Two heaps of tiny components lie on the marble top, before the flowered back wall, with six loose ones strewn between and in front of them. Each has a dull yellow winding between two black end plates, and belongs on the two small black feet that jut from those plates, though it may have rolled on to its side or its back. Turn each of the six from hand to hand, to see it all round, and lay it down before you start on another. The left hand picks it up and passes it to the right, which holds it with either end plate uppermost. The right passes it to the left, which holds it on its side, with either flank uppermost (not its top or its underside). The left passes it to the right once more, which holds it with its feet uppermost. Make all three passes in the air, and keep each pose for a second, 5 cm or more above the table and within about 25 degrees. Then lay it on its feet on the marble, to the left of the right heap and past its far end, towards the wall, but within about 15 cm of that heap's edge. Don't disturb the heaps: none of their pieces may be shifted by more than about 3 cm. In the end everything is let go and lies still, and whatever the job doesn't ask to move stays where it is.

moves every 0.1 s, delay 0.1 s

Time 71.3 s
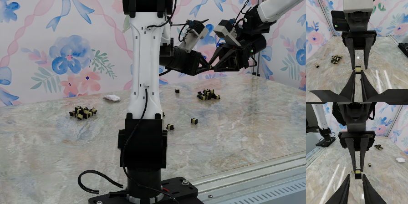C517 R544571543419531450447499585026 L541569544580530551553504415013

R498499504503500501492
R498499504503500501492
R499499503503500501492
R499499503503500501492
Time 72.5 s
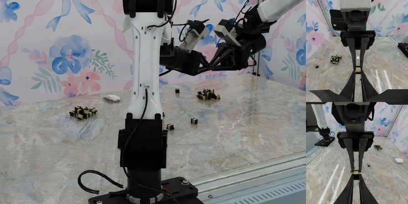C517 R543571544419531451447498585012 L541569544581530551553504415013

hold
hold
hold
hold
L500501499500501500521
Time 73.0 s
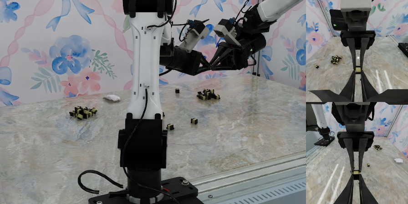C517 R543570544419532451447497585012 L541569544581530551553504415013

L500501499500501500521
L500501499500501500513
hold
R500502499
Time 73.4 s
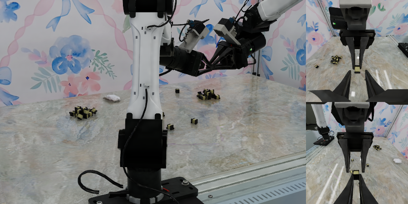C517 R543570544419532451447495585012 L541569544581530551553504415033

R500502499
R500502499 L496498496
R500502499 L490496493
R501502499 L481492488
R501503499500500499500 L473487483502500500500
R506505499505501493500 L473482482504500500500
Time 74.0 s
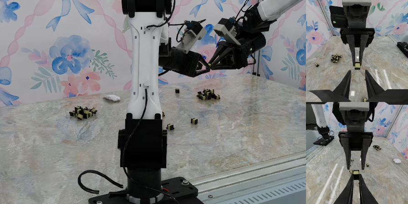C517 R543570544419532451447495585012 L537569542581530551553503415033

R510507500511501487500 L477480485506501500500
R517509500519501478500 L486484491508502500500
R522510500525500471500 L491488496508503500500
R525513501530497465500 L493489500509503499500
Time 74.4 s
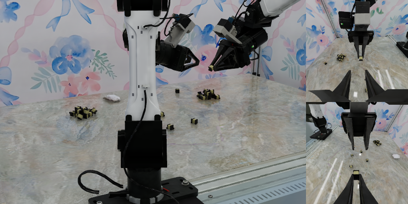C517 R547572545425551459448491585012 L531564539581527553552508415033

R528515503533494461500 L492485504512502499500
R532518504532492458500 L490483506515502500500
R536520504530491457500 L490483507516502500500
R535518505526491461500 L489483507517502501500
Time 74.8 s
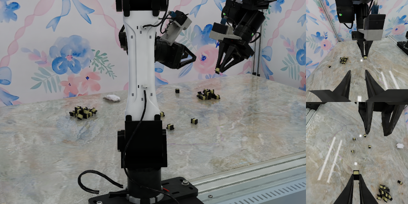C517 R551573545447581474439485577012 L529560540582522554551516416033

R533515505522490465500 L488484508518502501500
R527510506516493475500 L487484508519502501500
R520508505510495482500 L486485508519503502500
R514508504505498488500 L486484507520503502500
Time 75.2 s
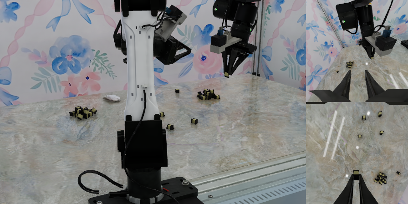C517 R558576546475596490428489568012 L524555543583512555549531419033

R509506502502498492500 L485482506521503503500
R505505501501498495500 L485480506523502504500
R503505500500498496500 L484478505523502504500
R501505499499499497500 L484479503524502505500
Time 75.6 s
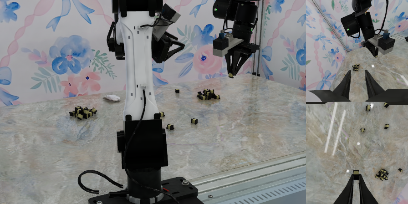C517 R560576547480598493427490567012 L520550544584504555546547425033

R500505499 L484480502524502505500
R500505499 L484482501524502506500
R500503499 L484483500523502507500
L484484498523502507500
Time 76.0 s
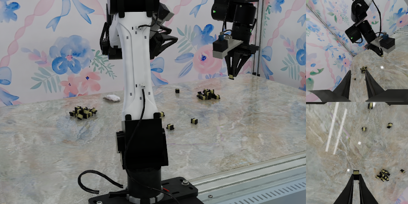C517 R560577547482598492426492567012 L515545543585497552542564436033

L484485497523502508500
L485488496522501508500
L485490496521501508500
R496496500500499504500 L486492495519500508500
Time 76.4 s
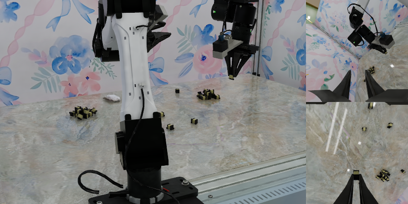C517 R560577547482598492426492567013 L511541541587493549535579450033

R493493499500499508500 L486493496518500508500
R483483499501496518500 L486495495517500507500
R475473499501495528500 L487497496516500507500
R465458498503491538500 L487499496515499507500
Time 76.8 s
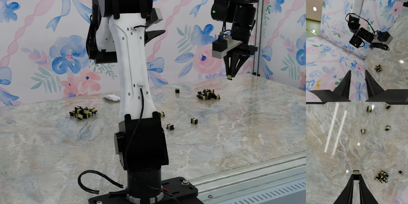C517 R557577546475596490425487565013 L507539539588491546527589464033

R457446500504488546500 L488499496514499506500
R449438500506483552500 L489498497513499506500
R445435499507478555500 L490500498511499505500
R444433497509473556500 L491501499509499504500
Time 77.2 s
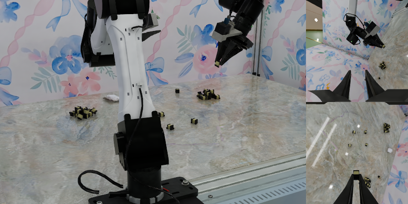C517 R546565545440579487430455556013 L505538537589492544520595477033

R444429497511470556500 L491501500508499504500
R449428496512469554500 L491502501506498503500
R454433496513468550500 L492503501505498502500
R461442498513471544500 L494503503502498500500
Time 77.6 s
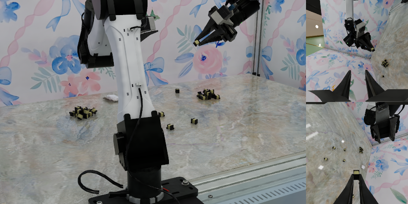C517 R530549545415545472448422534013 L503538535590493542515598485033

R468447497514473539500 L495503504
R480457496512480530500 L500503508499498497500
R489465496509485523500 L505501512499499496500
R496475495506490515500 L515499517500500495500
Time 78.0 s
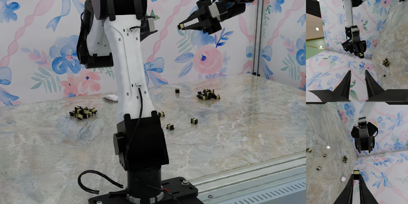C517 R521540546412523459467407518013 L503538535590493542514598487033

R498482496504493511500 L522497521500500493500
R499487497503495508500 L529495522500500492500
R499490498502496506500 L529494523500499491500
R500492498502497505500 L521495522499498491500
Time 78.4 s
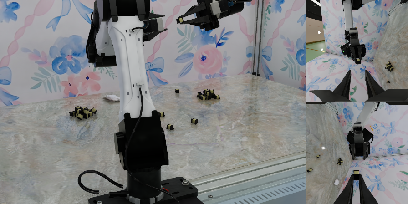C517 R521537546412519456472405515013 L513536538593489536515598490033

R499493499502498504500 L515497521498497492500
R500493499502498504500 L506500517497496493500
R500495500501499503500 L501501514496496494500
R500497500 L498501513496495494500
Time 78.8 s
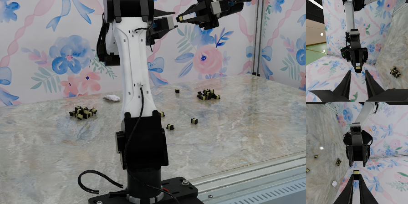C517 R521536545413517455475404513013 L517535540593486535517598492033

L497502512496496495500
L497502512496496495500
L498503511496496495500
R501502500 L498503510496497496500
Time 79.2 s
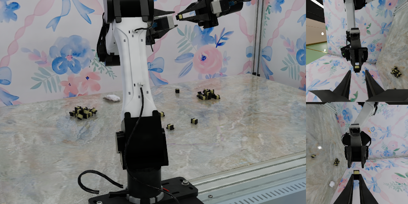C517 R520535545412516454477403511013 L517535542592485537519598491033

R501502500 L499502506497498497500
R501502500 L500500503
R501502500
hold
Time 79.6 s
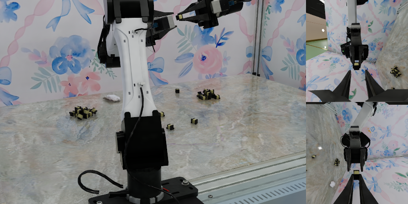C517 R521535545412516454476404513013 L517536544590484540522597489033

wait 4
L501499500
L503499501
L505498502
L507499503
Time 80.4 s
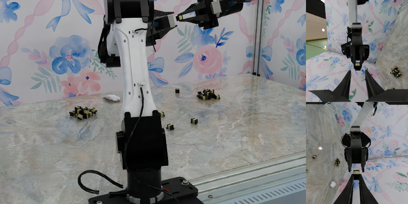C517 R521535545412516454476404513013 L517535544591484539523597488033

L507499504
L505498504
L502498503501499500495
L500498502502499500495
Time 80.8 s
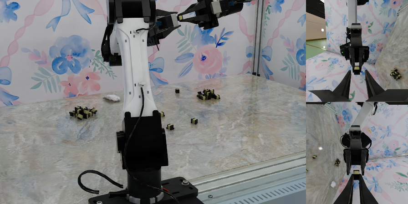C517 R521535545413516454475404513013 L520535545591484538522597487032

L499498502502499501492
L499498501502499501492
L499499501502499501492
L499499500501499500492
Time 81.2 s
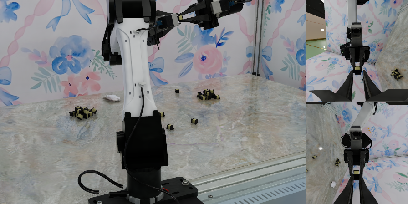C517 R521535545413516454475404513013 L520535545591484538522597488020

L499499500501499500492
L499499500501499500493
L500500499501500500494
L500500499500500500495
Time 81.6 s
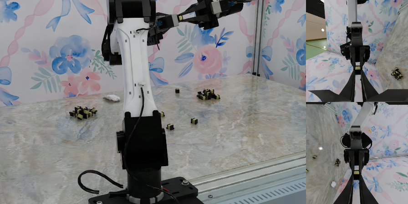C517 R521536545412516454475404513013 L519535545591484539522597488013

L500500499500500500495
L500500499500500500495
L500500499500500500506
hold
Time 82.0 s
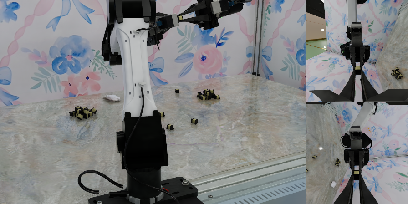C517 R521536545412516454475404513012 L519535545591484539522597488012

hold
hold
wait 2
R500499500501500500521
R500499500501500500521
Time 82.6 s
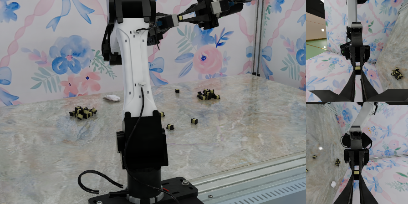C517 R521536545412516454475404513019 L519535545591484539522597488012

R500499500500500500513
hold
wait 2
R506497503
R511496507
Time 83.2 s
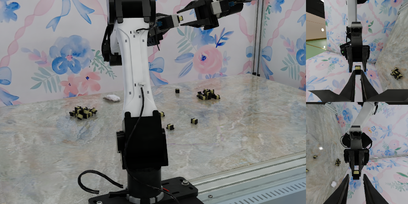C517 R521536545413517454475404513032 L520535545591484539522597488012

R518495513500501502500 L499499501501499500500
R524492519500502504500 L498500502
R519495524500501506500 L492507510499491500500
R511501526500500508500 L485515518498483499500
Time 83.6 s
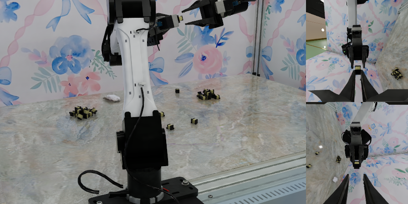C517 R526535552410516459477404514032 L519536546590484540522597489012

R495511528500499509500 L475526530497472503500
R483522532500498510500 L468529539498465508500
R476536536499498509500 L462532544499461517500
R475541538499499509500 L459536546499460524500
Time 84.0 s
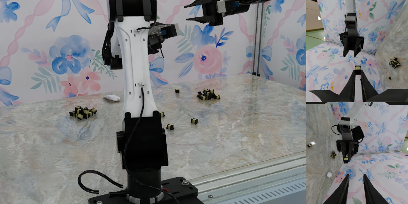C517 R524537561409508460486402511032 L513544554576488564521598493012

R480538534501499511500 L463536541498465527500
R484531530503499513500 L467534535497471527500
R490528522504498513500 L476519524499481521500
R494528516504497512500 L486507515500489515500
